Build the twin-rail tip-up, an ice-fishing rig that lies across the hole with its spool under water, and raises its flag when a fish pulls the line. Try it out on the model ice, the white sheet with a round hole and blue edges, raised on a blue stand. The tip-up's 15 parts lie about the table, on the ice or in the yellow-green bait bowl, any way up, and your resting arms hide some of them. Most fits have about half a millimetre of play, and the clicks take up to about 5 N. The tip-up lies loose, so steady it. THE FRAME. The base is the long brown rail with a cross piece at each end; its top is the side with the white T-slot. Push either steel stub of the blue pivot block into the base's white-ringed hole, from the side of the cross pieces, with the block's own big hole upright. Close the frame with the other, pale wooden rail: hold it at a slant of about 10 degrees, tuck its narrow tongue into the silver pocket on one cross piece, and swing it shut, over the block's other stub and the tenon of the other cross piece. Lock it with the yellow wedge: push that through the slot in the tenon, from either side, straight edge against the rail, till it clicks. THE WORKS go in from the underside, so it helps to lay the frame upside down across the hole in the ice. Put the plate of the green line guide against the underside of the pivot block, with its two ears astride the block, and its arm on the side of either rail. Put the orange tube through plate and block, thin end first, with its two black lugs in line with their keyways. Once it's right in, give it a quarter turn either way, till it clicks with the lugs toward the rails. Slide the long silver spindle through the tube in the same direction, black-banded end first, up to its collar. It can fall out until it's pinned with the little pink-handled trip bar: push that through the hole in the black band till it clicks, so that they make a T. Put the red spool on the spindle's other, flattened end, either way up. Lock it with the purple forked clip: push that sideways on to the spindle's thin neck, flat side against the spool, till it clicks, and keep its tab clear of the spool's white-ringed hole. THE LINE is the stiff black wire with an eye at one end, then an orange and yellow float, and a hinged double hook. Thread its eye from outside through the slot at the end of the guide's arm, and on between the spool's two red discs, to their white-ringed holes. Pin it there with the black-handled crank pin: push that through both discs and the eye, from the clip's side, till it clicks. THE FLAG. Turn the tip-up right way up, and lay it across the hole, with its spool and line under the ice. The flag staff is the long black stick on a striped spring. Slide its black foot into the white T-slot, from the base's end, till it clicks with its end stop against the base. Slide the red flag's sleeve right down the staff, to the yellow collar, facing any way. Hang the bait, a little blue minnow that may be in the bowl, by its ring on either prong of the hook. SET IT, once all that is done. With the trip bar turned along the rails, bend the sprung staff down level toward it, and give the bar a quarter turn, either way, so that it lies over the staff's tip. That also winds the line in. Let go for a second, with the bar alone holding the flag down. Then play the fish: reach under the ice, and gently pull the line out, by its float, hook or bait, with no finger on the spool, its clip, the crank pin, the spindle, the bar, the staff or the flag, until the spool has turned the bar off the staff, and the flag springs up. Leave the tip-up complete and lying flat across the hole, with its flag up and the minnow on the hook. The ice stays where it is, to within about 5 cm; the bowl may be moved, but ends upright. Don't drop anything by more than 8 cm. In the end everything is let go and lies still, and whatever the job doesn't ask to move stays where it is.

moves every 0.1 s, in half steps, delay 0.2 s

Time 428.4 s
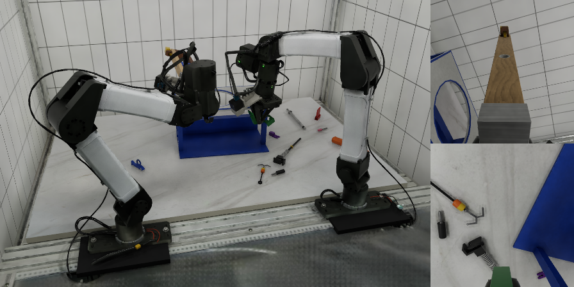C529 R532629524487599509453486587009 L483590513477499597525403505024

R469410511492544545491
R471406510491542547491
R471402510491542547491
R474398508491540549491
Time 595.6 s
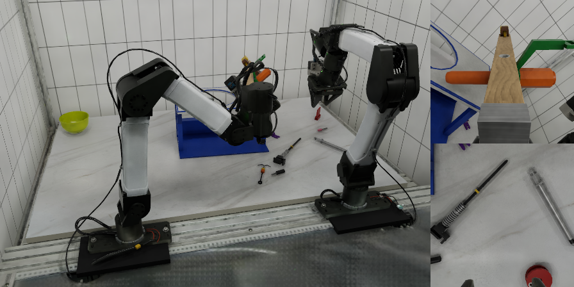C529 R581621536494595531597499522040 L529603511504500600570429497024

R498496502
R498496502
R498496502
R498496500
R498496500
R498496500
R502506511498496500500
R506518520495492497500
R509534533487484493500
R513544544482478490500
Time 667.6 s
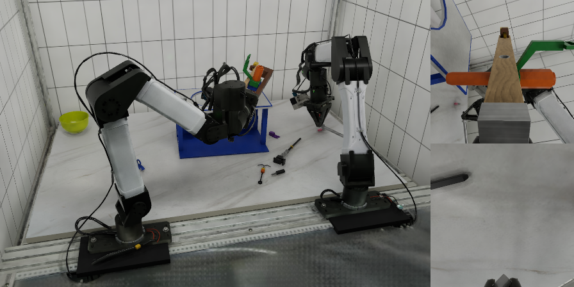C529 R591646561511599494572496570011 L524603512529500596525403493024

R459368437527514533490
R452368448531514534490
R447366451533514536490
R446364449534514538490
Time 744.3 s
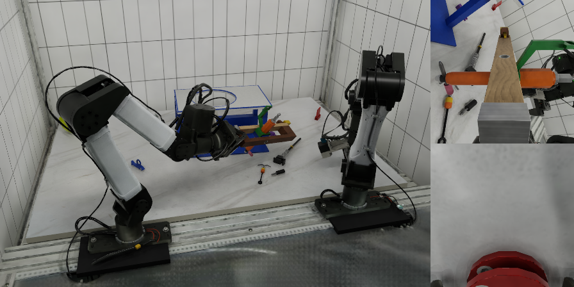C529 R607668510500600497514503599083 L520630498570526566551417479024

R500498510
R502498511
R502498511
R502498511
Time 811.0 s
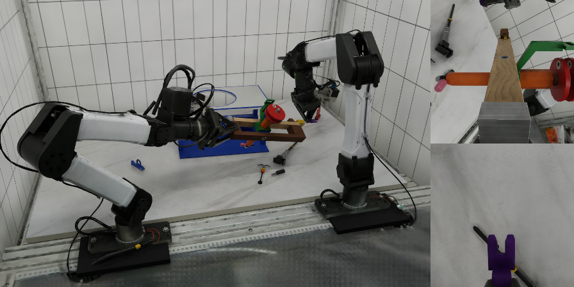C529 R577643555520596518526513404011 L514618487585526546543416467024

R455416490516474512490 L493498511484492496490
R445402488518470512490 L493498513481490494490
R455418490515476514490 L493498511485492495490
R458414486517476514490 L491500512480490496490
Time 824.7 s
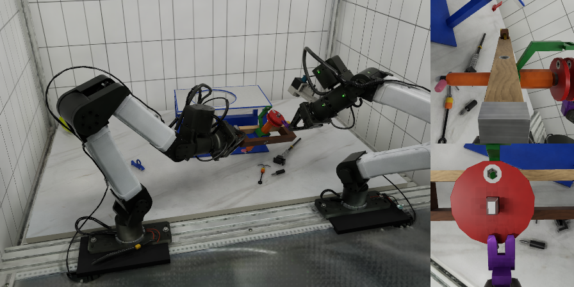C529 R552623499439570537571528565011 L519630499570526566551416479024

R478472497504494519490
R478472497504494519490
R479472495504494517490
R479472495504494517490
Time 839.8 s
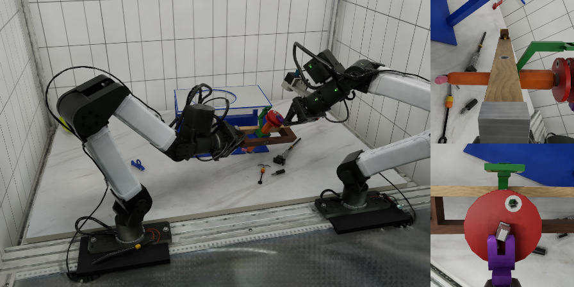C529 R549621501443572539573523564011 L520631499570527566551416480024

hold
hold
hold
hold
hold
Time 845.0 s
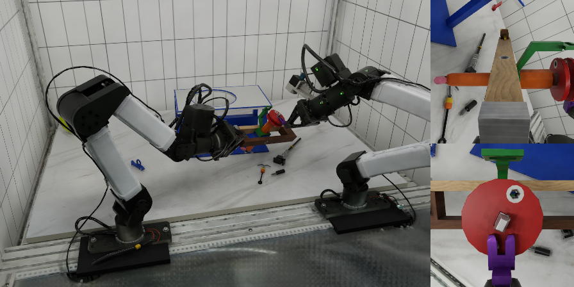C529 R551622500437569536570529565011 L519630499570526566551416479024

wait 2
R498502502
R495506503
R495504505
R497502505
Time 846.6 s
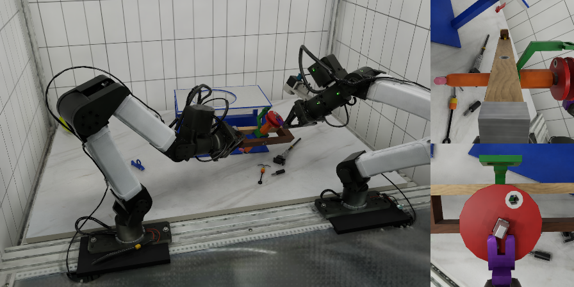C529 R549624502438570535570530565011 L518632499568528567552417481024

R499484504 L506490499
R499484504 L507490497
R499484504 L507490497
R497484503 L506490499
R498486502 L506490499
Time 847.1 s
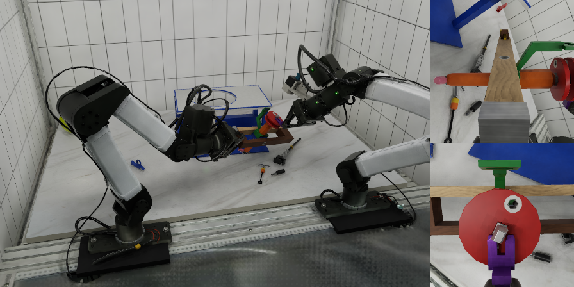C529 R549624503438570536570530565011 L518632499568528567553417481024

R498484502 L506490499
R499486504 L506490499
R499486504 L506490499
R500486502 L507490497
R498486502 L506490499
R498486502 L504492499
R500486502 L506490499
R499486504 L506490499
R499486504 L506492499
R500486502 L504492499
R498486502 L504490499
R500486502 L504490499
R500486502 L506492499
R499486504 L506492499
R500486502 L506490499
R500486502 L504492499
R500486502 L504490499
R498486502 L504492499
R500474502505500503490 L510502490500510500490
R500462502509502504490 L515514479499516506490
R496456509513502507490 L517524471496520509490
R493454515514504509490 L516536467495522513490
R486448524518504512490 L517546459492526519490
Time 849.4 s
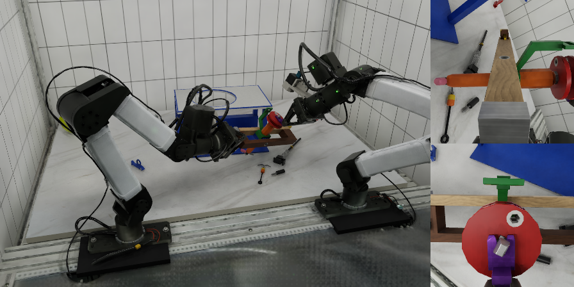C529 R549622503437568536569530566011 L520631498571527565551417479024

R482440533521506515490 L519556453489530520490
R480438534521506515490 L517554453489530520490
R479436538521506515490 L519554453489530520490
R477434540521504515490 L519554451489530520490
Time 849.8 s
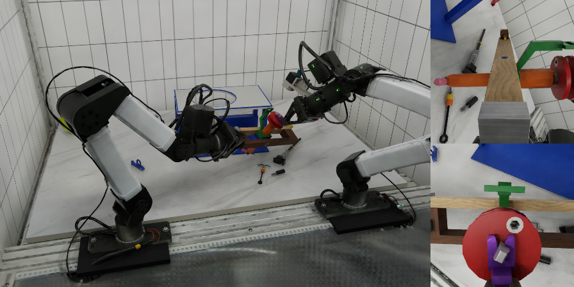C529 R548621503437569536569529566011 L520631498571527564552417478024

R477432540523504517490 L520554449487530520490
R478432536523504517490 L522554448487530520490
R480432534522504519490 L522554448487530520490
R484444527519504515490 L519542459491524514490
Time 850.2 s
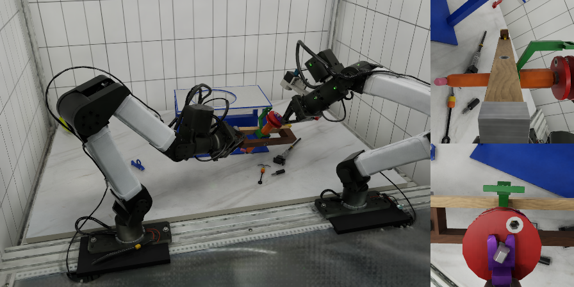C529 R548621504438570535570529566011 L519631499571527565552417478024

R487454522516502512490 L515532469493518511490
R487456520514502511490 L515530471493516511490
R490464516512502509490 L512522476494512507490
R493470513509502506490 L510516482495508505490
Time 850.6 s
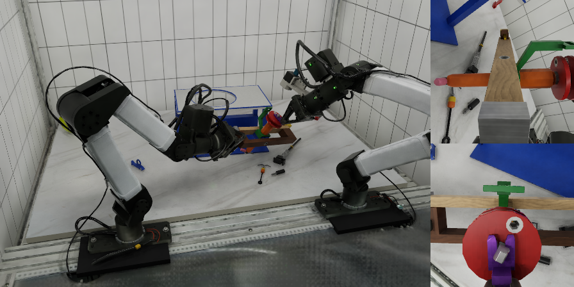C529 R548621504438570535570529566011 L519631499571527565552417478024

R495474511509502506490 L507512487495506503490
R498476510507502504490 L507510489498504502490
R499480506505502503490 L506504493498502500490
R501484504504502501490 L503500497498498498490
R504490501502502500490 L502498500498496498490
R504492499 L500496502499494496490
R504492499 L500496502
R504492501
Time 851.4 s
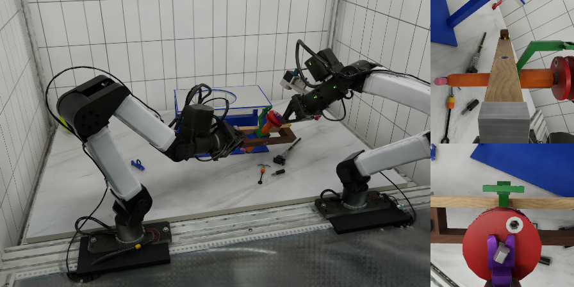C529 R548620504438570535570529566011 L519631499570527566552417478024

R506494501
R504494501
R504492499
R504492501
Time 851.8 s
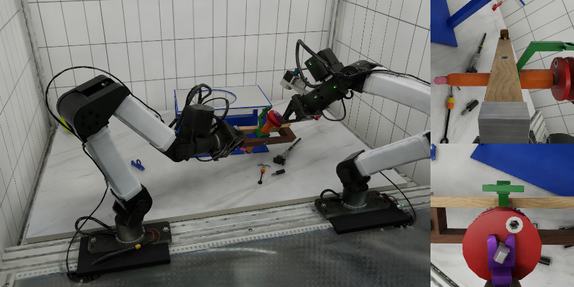C529 R548620504438570535570529566011 L519631499570526566551417479024

R504494501
R504494501
R504494499
R504494501
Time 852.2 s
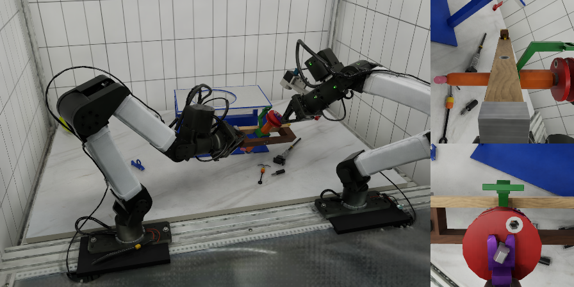C529 R548620504438570535569529566011 L519631499570526566551416480024

R506494501
R506494501
R504496499
R504496499
R504496499
R506496499
R506496499
R506496499
R504496499
R504496499
R504496499
R506496499
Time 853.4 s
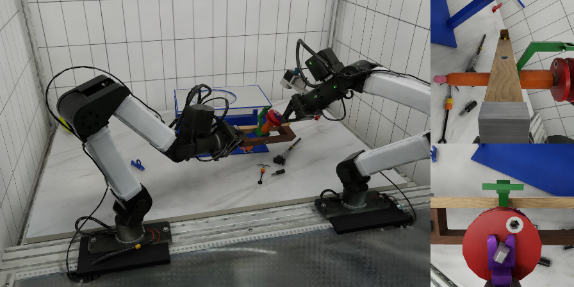C529 R548620504437569536569529566011 L519630499570525567550416479024

R506496499
R506496499
R505498497
R505498497
R506498499498502498518
R506498499498502498518
R506498499498502498515
R505498497 L498508500
R505500497 L498508500
R505500497 L498508500
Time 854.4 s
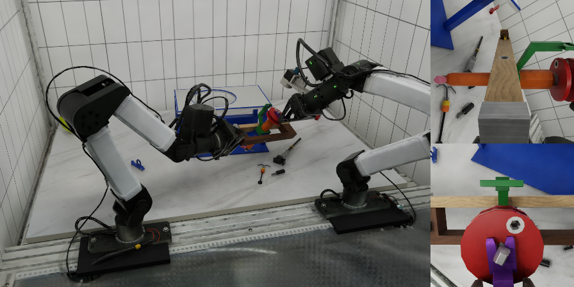C529 R548620504437569536569529566027 L519629499570524567550416478024

R506500499 L498508500
R506500499 L498508500
R512490492500500498500 L498508500
R519480488500498500500 L498508500
R524472483 L498508500
R527468479 L498508500
R528470474 L498508500
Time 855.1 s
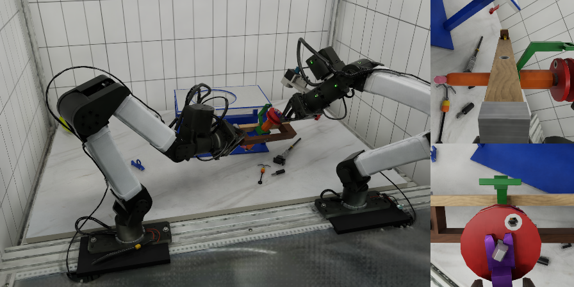C529 R549618504438569536570529565027 L519629499570524567550416478024

R532472474 L498508500
R524484477 L498508500
R515496481497496497500 L498508500
R508504481497496497500 L498508500
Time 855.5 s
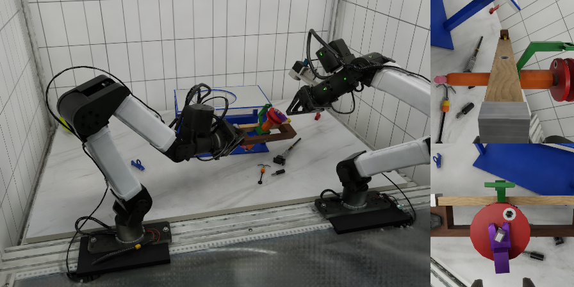C529 R553612503437568538570528565027 L519629499570524567550416478024

R505502487 L500508500
R505502489 L500506500
R504502491 L500506500
R504500491 L500504500
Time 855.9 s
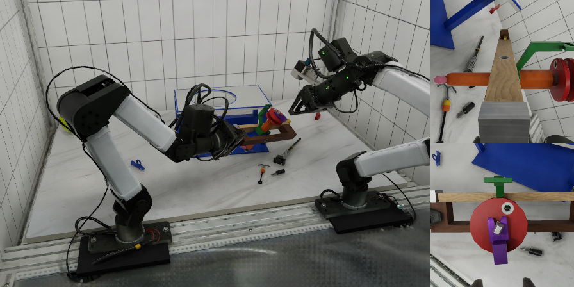C529 R554612502437568538570528566027 L519630499570525567550416479024

R504500491
R504500491
R504500491
R504500491
R502500490
R501498494
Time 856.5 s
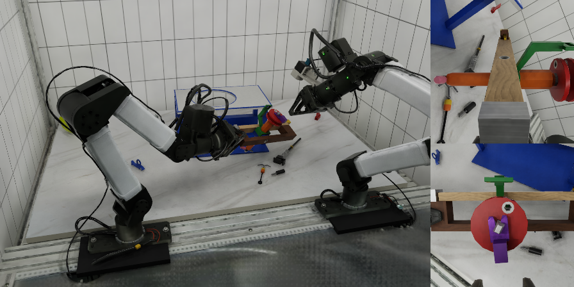C529 R554613501438569537570528566027 L519630499570525567550416479024

R501498496
hold
R498496498
R498496498
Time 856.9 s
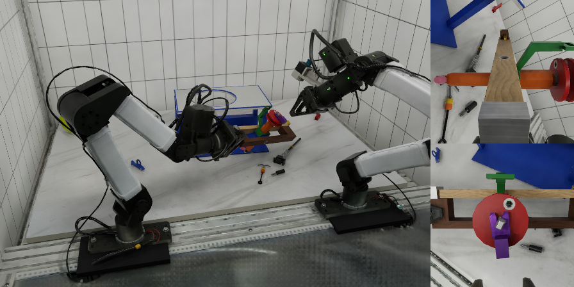C529 R554613501438569536570528566028 L519631499570526567551416479024

R498496498
hold
hold
R498496500
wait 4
L500492500499500496490
L502486500499500494490
L502478502498498489490
L502472502497498485490
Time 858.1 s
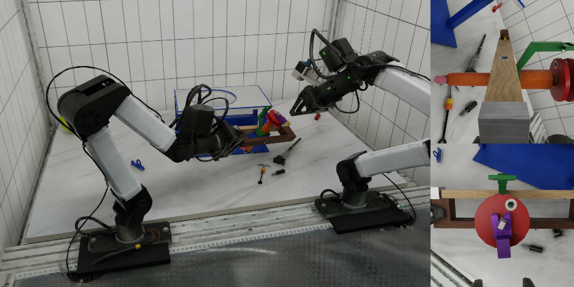C529 R554613501437569536570528566028 L519631499570526567550416480024

L502464502498496481490
L502456502499496479490
L502448502499496477490
L501440504502496474490
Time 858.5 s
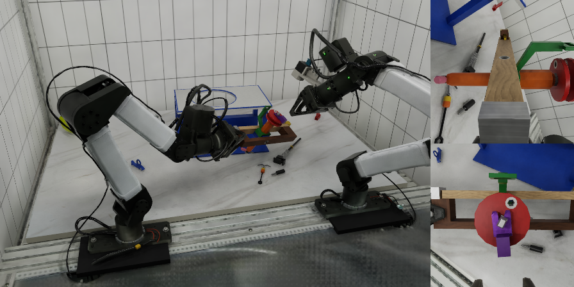C529 R554613501437569536569528566028 L519631499570526567548414483024

L501436504502496474490
L503436505502496474490
L503434505502496472490
L501432504502496472490
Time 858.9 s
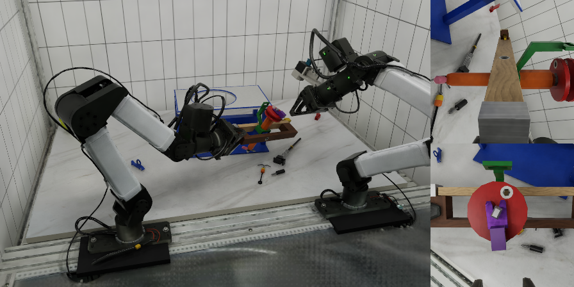C529 R554613501437569536569528566028 L519628499571523567542410486024

L499432504504496472490
L501428504505496470490
L501424504505496470490
L499422504505496468490
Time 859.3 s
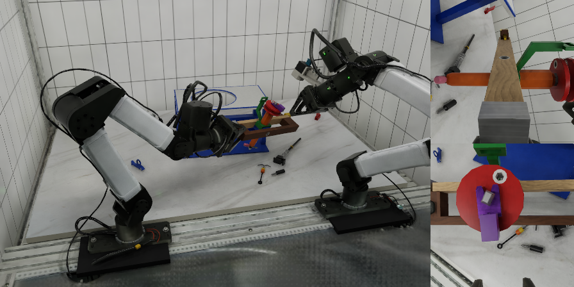C529 R554613501437569536569528566028 L519625499571520567536407489024

L497418503505496466490
L497418503505496466490
L497420503504496466490
L495420503504496466490
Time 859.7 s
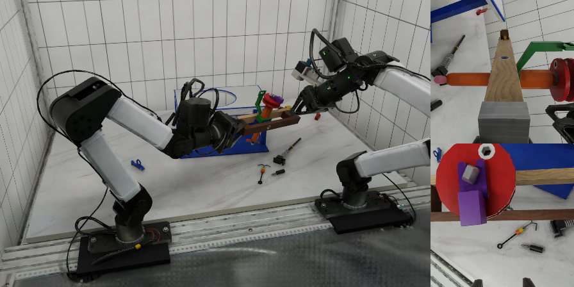C529 R554613501437569536569528566028 L520620499572515568528404491024

L495420503505496468490
L494420501505496468490
L494418501505496468490
L491420502505496466490
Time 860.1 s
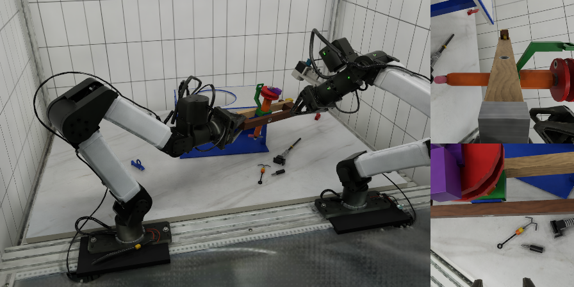C529 R554613501437569536569528566028 L520616499572510568520402494024

L491422502505496468490
L491424502507496471490
L492428500506498473490
L490428500506498473490
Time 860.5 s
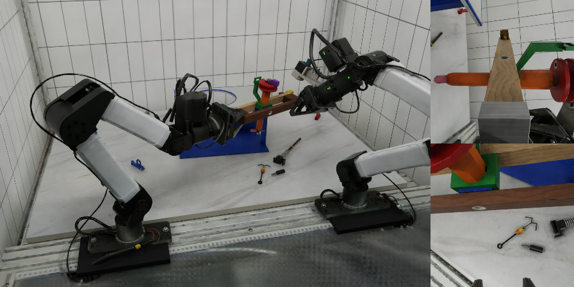C529 R554613501437569536569528566028 L519612499572506569512401496024

L490428500506498473490
L490428500506498473490
L492432500508496475490
L491438502509496479490
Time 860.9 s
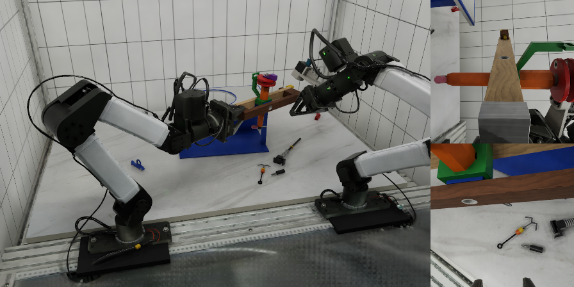C529 R554613501437569536569528566028 L519609499572503569506400498024

L492444500510498482490
L491448502510498484490
L492448500510498484490
L492450500509498486490
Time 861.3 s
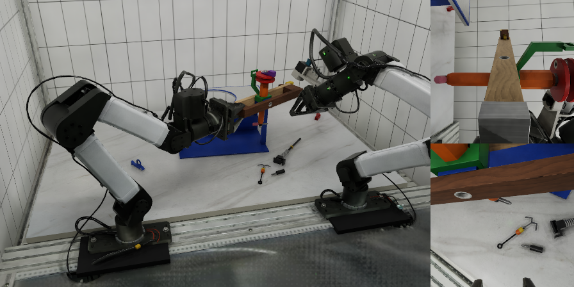C529 R554613501437569536569528566028 L519608499572501569503400498024

L492450500509498486490
L492450500509498486490
L492452500509498486490
L492450500509498486490
L492450500509496486490
L492450500509496486490
L492450500509498486490
L492450500509498486490
L494450501509498486490
L492450500509498486490
L492450500509498486490
L492450500509498486490
L492450500509498486490
L492452500509498486490
L494454501509498488490
L496466501507498489490
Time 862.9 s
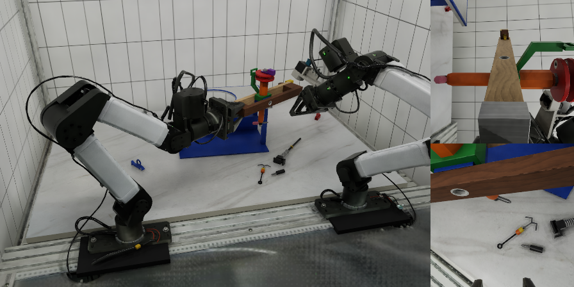C529 R554613501437569536569528566028 L519606499572499569501400497024

L498480502504498493490
L496488501
L498492502
L498492502
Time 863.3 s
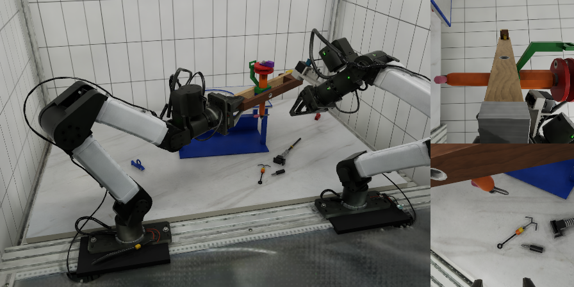C529 R554613501437569536569528566028 L519603499572495569498400495024

L496482501500498492490
L494472499499500485490
L490462498498500481490
L488452497499500477490
L488448497499500475490
